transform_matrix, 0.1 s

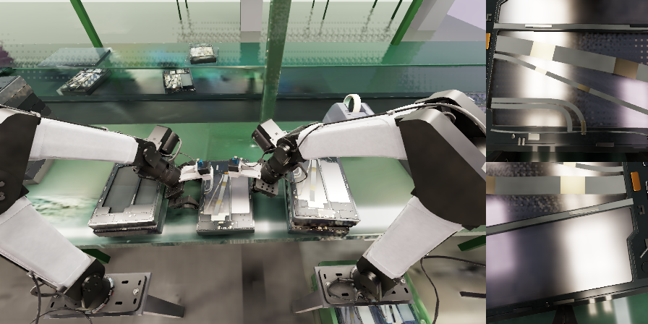R 256 -66 30, 6 38 -92, 98 -19 -1, 0. L 258 109 18, -2 -58 -81, -100 1 2, 94. Camera -71 -17 557, 64 -3 -77, -3 -100 1
right matrix: 0.177 0.982 0.062 0.256 0.904 -0.187 0.385 -0.066 0.389 -0.012 -0.921 0.030; gripper: 0.000
left matrix: 0.004 -1.000 -0.019 0.258 -0.815 0.008 -0.580 0.109 0.580 0.018 -0.815 0.018; gripper: 0.094

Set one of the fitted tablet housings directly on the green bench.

right matrix: 0.175 0.981 0.081 0.262 0.914 -0.193 0.356 -0.071 0.365 0.011 -0.931 0.029
left matrix: 0.048 -0.998 -0.040 0.252 -0.854 -0.020 -0.520 0.125 0.518 0.059 -0.853 0.010
